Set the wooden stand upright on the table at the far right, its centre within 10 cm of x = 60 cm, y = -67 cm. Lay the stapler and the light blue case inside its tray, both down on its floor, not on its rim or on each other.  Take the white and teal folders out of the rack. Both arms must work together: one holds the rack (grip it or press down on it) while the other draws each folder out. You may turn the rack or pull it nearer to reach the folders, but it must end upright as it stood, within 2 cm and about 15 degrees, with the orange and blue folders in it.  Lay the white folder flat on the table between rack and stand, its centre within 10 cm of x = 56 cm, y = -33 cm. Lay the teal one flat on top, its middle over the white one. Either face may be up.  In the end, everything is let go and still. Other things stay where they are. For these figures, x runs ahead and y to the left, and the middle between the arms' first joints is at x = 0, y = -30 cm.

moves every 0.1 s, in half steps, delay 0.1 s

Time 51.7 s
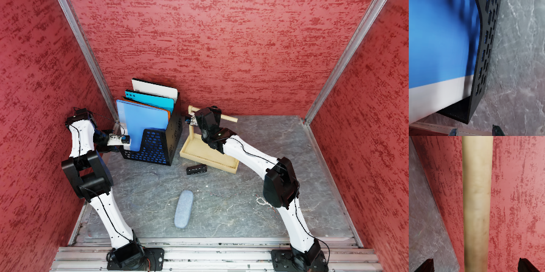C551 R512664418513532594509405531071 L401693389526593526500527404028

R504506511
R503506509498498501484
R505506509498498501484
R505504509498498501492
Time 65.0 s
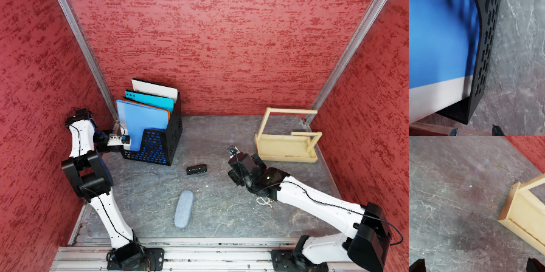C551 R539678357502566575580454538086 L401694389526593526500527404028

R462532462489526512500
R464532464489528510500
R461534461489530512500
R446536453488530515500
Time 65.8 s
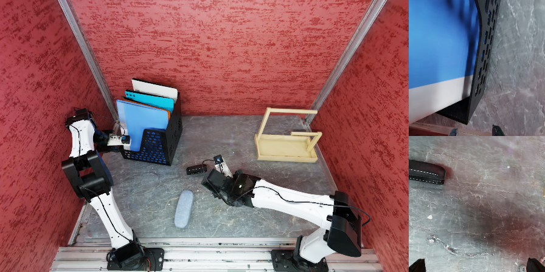C551 R522684345502574567593474526086 L401694389526593526500527404028

R460540457488522508500
R462540456486524509500
R457540454487524511500
R441544446486526513500
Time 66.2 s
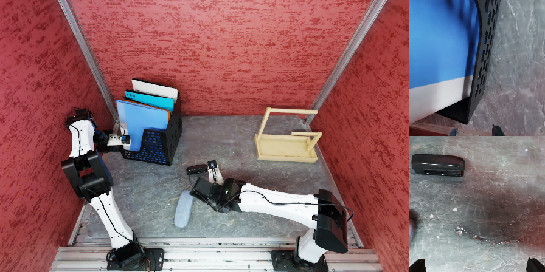C551 R513688339500577563597485518086 L401694389526593526500527404028

R457542454487520506500
R461544454487522506500
R461544454486524507500
R446546447485526512500
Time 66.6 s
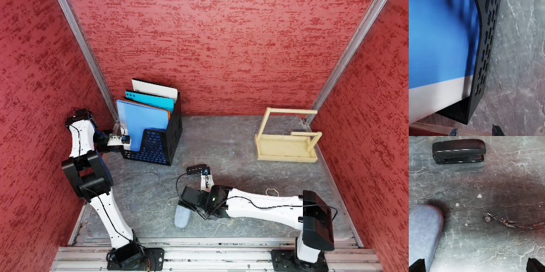C551 R502692331497581558600498509086 L401694389526593526500527404028

R459544455487520506500
R461546454487520505500
R460546452487522506500
R448548448488524508500
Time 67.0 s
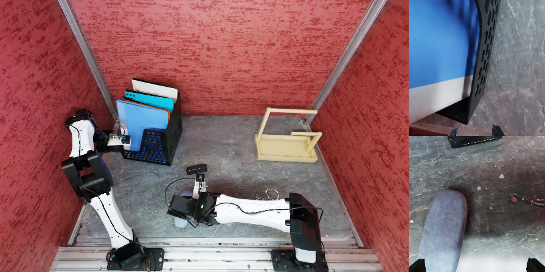C551 R494695326493584554600507502086 L401694389526593526500527404028

R461548454489520504500
R471546459490518501500
R478542467491518499500
R481538470493516498500
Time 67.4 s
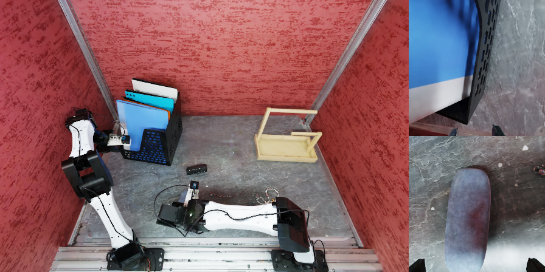C551 R485698319489586550598516493086 L401694389526593526500527404028

R483540470494512496500
R491540474494510494500
R495538479496510493500
R501534485497508491500
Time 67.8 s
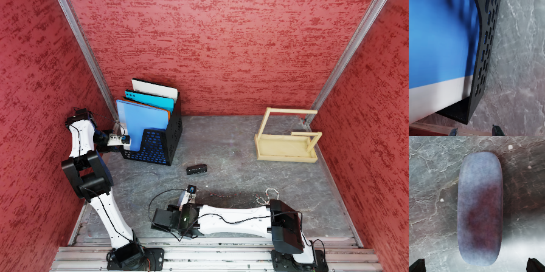C551 R481700316487587547597522487086 L401694389526593526500527404028

R501534485499506490500
R499534484499506490500
R498536482499504490500
R496536482499504490500
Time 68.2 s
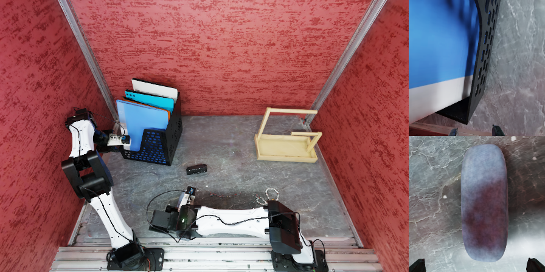C551 R479701314486587547596524484086 L401694389526593526500527404028

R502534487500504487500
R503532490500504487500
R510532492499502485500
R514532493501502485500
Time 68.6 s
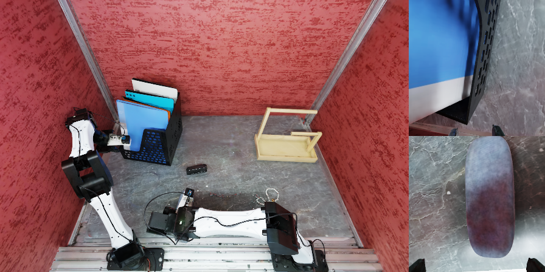C551 R477701313485588546595525482086 L401694389526593526500527404028

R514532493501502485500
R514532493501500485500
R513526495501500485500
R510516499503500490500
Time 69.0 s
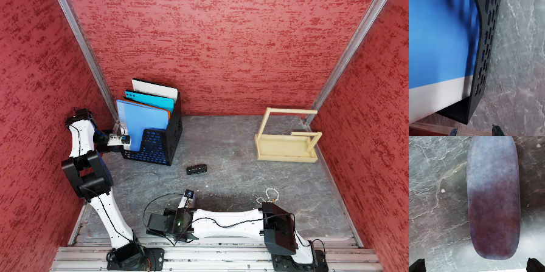C551 R478705312489589545596521482086 L401694389526593526500527404028

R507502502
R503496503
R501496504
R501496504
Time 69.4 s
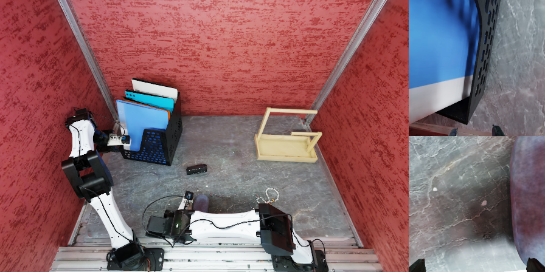C551 R479706312491588546597519482086 L401694389526593526500527404028

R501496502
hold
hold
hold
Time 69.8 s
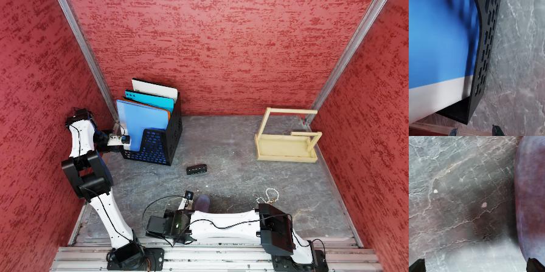C551 R479706312491588547597519482086 L401694389526593526500527404028

R509498497
R518498496
R543496489
R556484485499498504500
R567470479499496509500
R566466477500496513500
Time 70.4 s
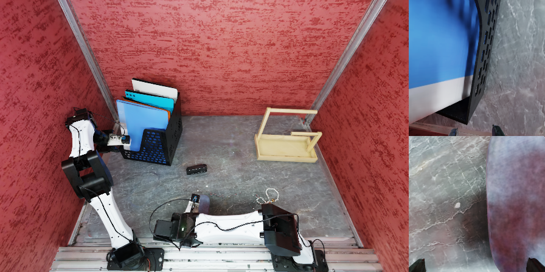C551 R488709311496589546598513483086 L401694389526593526500527404028

R547472482500496513500
R532490489499498511505
R521502495499498511505
R512518504499498509500
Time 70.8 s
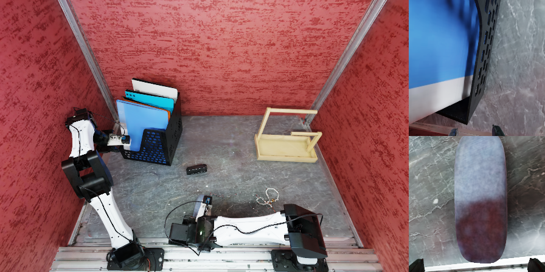C551 R498706308493588546598515485089 L401694389526593526500527404028

R497522510499498509500
R481524517499500511500
R478530522499498509500
R484536522
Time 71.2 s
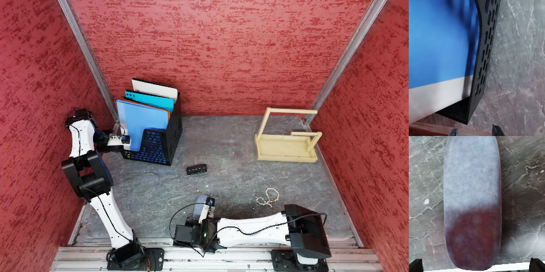C551 R498709308490588547597519485090 L401694389526593526500527404028

R491542522
R493540517
R494536515
R494532515
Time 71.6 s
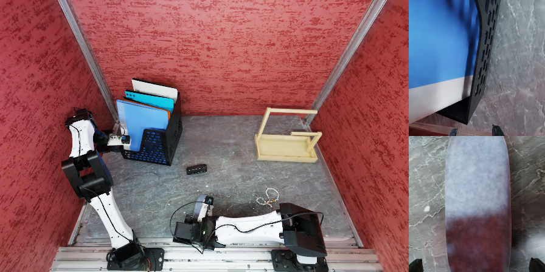C551 R497713311490588547597520485090 L401694389526593526500527404028

R496530512
R498530511
R499530511
R501528508
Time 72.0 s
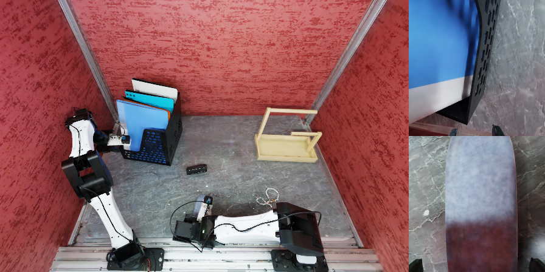C551 R496715312489587548597520485090 L401694389526593526500527404028

R501524508
R500522506497498497493
R501520504497498497493
R501520504497498497495
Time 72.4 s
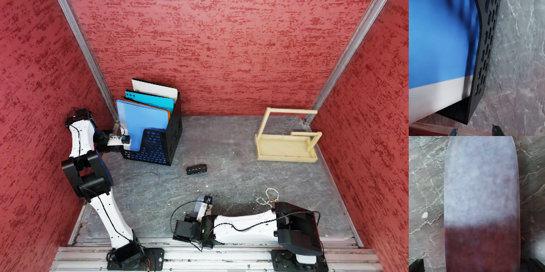C551 R496716312489587548597520485086 L401694389526593526500527404028

R501516504
R501516504
R501514504
R503512501496500499494
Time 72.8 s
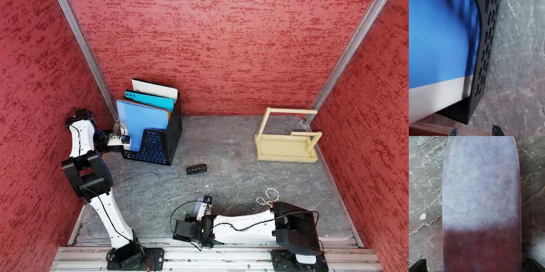C551 R496717313489587547597520485083 L401694389526593526500527404028

R502506499496500499494
hold
hold
hold
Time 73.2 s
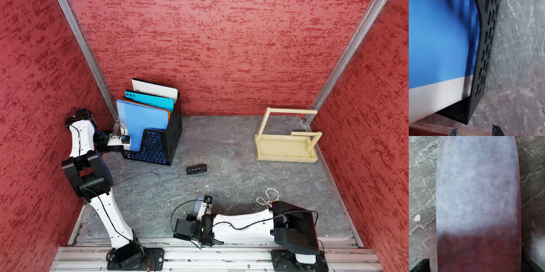C551 R497718313490588546597519485078 L401694389526593526500527404028

hold
R500498500500500500460
R500498500500500500460
R500498500500500500460
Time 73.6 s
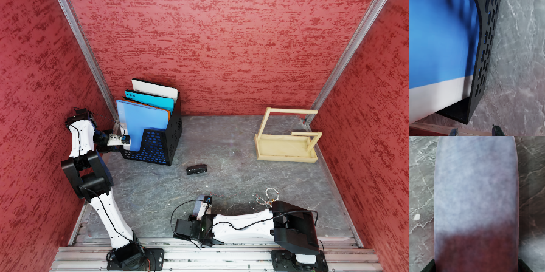C551 R497718313490588546597519485062 L401694389526593526500527404028

R500498500500500500460
R500498500502500499460
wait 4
R501490502
R501482502
R501456504
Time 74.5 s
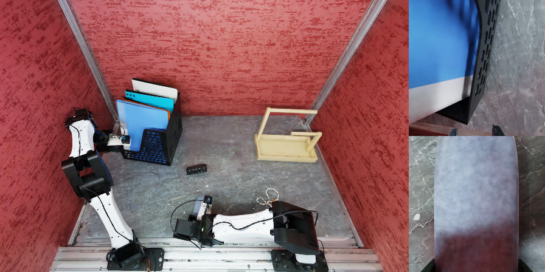C551 R497718313490588546597519485062 L401694389526593526500527404028

R499432504
R517420519504510507490
R538416536508518510490
R543426538508520510490
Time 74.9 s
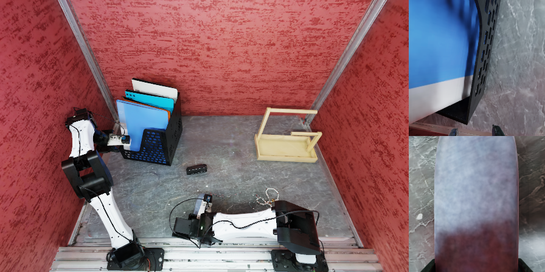C551 R498714314492589545597517484062 L401694389526593526500527404028

R559442547510526509490
R570460550511530507490
R580466555513534508490
R558464546513528508490
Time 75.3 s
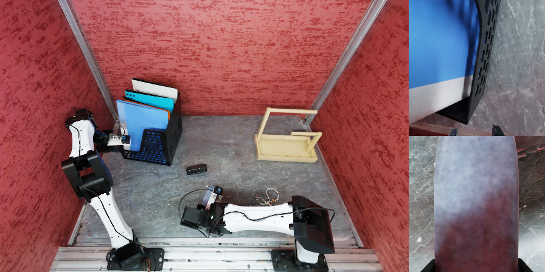C551 R507708320496588547595519473062 L401693389526593526500527404028

R554458547513528513490
R557458550513528513490
R572458556513532513490
R555460549513526513490
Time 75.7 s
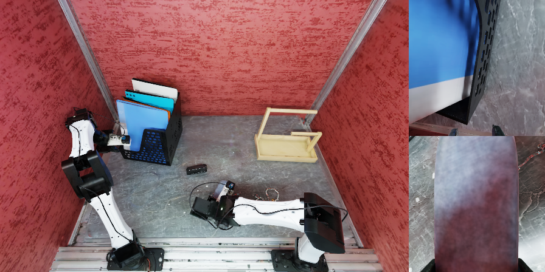C551 R517706327501587550590521461062 L401693389526593526500527404028

R554462547513526513490
R559464547512528511490
R569464552512532511490
R554464547512526511490
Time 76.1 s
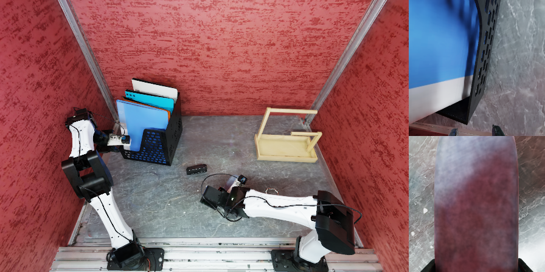C551 R527702335506586551582525448062 L401693389526593526500527404028

R555466544511526509490
R561468547510528509490
R571466552510532509490
R559470543509526507490
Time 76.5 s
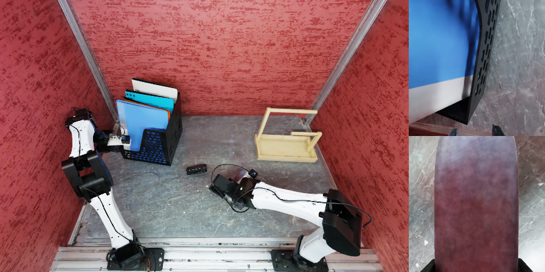C551 R536700343511585552573528438062 L401693389526593526500527404028

R556470540509524507490
R559474543509526507490
R571472552510530509490
R556474540509524507490
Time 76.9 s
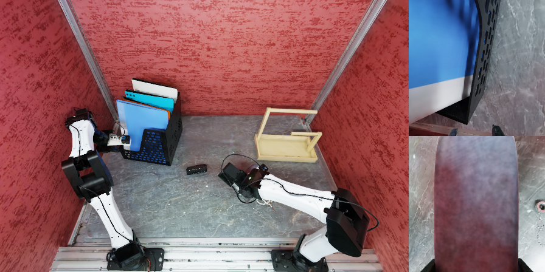C551 R546698350518584551563530428062 L401693389526593526500527404028

R550474540510522509490
R549474544510522509490
R560474558511528509490
R545474550511522509490
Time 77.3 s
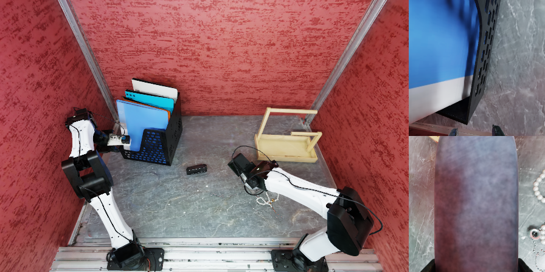C551 R557698356524584548551531420062 L401693389526593526500527404028

R535472553514520510490
R536474562514520510490
R546476573514526510490
R538480561513520506490
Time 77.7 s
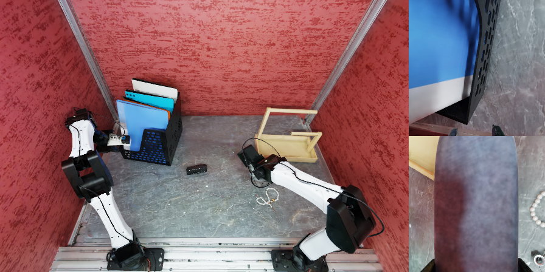C551 R566696363529584546539534414062 L401693389526593526500527404028

R534484560513520506490
R537484564515520506490
R548484577517526507490
R541482564517522507490
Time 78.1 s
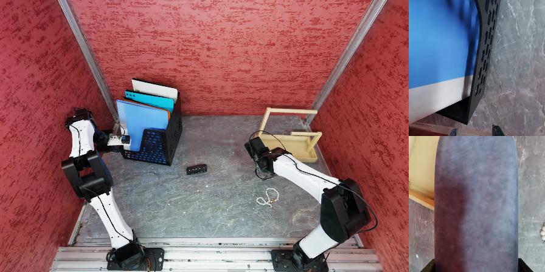C551 R574697370534583544528535411062 L401693389526593526500527404028

R539484565516522505490
R541484569518524504490
R549486580520530504490
R544486565518526504490
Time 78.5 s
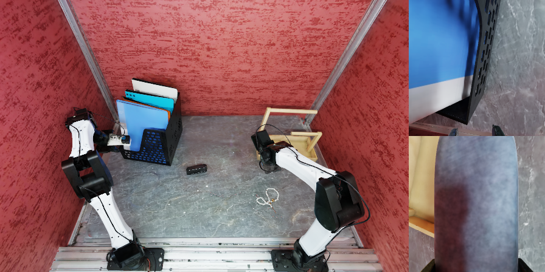C551 R580698377537583542519537409062 L401693389526593526500527404028

R544486565520526502490
R548484570522528501490
R558486582523532500490
R549486568521528499490
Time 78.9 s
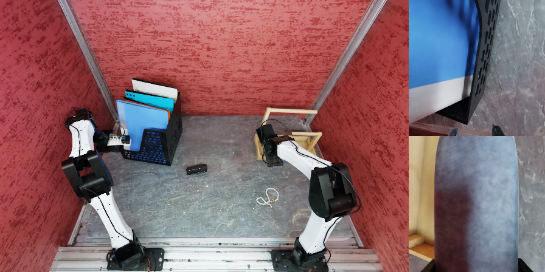C551 R587700385541582539507540409062 L401693389526593526500527404028

R547488568521526499490
R544488574520524497490
R541488577520524497490
R538492584518520498490
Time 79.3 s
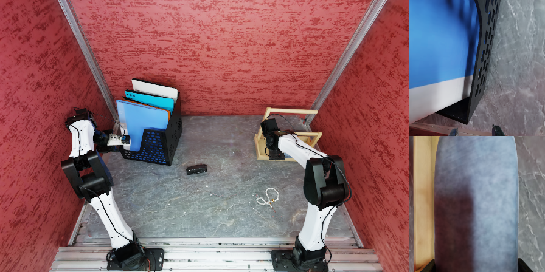C551 R595703396546581537495544410062 L401693389526593526500527404028

R533494588516514497490
R521488567514510497490
R520496557509506497490
R520504552507506496490
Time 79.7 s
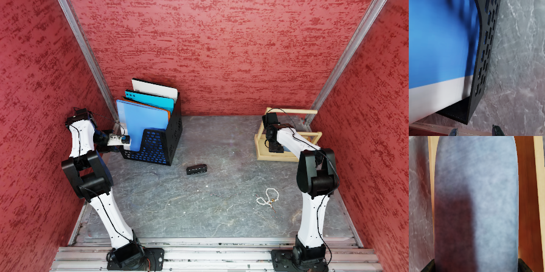C551 R598705407548579538491547412062 L401693389526593526500527404028

R525516548507504496490
R528526533507504496490
R529526516505502496490
R520512514508500497490
